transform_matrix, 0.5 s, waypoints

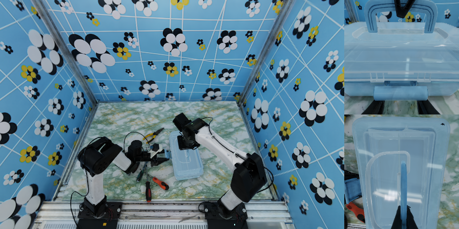R 276 -123 162, 22 3 -98, 15 -99 0, 5. L 261 -13 72, 14 -97 -21, -99 -14 2, 45. Camera -114 -53 901, 63 1 -77, 1 -100 -1
right matrix: 0.965 0.146 0.219 0.276 0.143 -0.989 0.030 -0.123 0.221 0.003 -0.975 0.162; gripper: 0.005
left matrix: 0.045 -0.990 0.136 0.261 -0.205 -0.142 -0.968 -0.013 0.978 0.016 -0.210 0.072; gripper: 0.045

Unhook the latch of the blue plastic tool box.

right matrix: 0.970 0.143 0.194 0.272 0.143 -0.990 0.011 -0.126 0.194 0.017 -0.981 0.156; gripper: 0.000
left matrix: 0.055 -0.989 0.140 0.261 -0.239 -0.149 -0.959 -0.014 0.969 0.019 -0.245 0.065; gripper: 0.034
